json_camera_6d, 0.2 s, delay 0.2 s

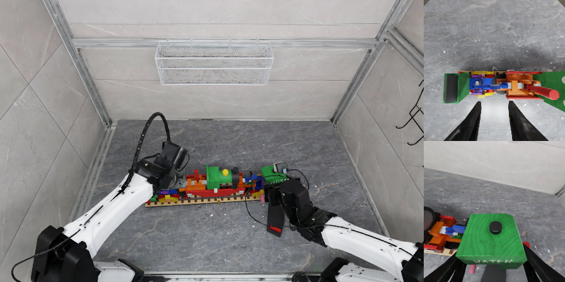R 228 141 850, -9 -40 91, 98 -21 1, 76. L -133 129 820, -1 16 99, 100 -9 2, 41. Camera 888, 1 -64 -77
{"right": {"position": [0.228, 0.141, 0.850], "rotation": [-0.193, -0.891, -0.411, 0.977, -0.214, 0.005], "gripper": 0.076}, "left": {"position": [-0.133, 0.129, 0.820], "rotation": [-0.088, -0.983, 0.163, 0.996, -0.085, 0.022], "gripper": 0.041}}

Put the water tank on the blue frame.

{"right": {"position": [0.224, 0.122, 0.845], "rotation": [-0.005, -0.810, -0.586, 0.998, -0.038, 0.043], "gripper": 0.066}, "left": {"position": [-0.133, 0.129, 0.820], "rotation": [-0.088, -0.983, 0.164, 0.996, -0.085, 0.022], "gripper": 0.042}}
